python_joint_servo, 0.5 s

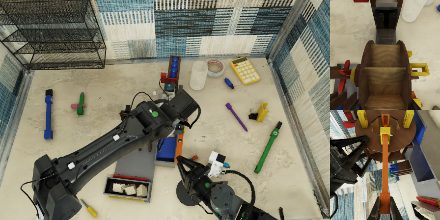R joints 54 50 4 37 18 103, 219 -97 148, 81 57 -17, -23 4 -97, 13. L joints -54 122 117 -60 -22 -39, 353 -66 165, 52 -9 -85, -17 -99 -1, 58. Camera 19 -46 827, 49 -2 -87, -5 -100 -1
right.servo_j([0.943, 0.879, 0.078, 0.640, 0.319, 1.791])
right.gripper.move(0.013)
left.servo_j([-0.945, 2.135, 2.036, -1.045, -0.391, -0.684])
left.gripper.move(0.058)

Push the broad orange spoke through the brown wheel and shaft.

right.servo_j([0.881, 0.960, 0.085, 0.708, 0.265, 1.779])
right.gripper.move(0.000)
left.servo_j([-0.945, 2.135, 2.036, -1.046, -0.391, -0.684])
left.gripper.move(0.017)
